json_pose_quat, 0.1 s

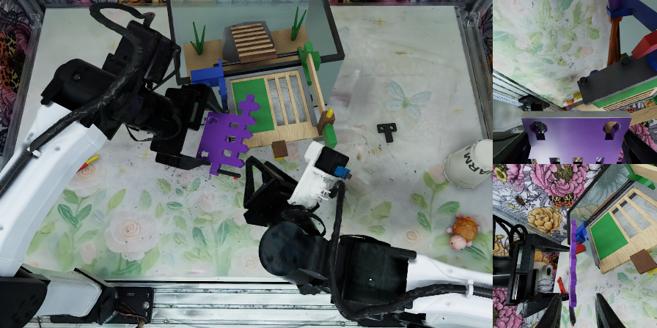R 198 -8 284, 88 38 -28, 4 -65 -76, 33. L 268 76 244, 7 -58 -81, 93 -25 27, 86. Camera -1 3 844, 34 2 -94, 1 -100 -2
{"right": {"position": [0.198, -0.008, 0.284], "rotation": [0.366, -0.775, 0.199, -0.475], "gripper": 0.033}, "left": {"position": [0.268, 0.076, 0.244], "rotation": [0.271, 0.779, 0.548, -0.143], "gripper": 0.086}}

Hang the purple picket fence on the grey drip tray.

{"right": {"position": [0.201, -0.005, 0.282], "rotation": [0.380, -0.757, 0.221, -0.483], "gripper": 0.034}, "left": {"position": [0.271, 0.060, 0.247], "rotation": [0.277, 0.767, 0.553, -0.170], "gripper": 0.045}}
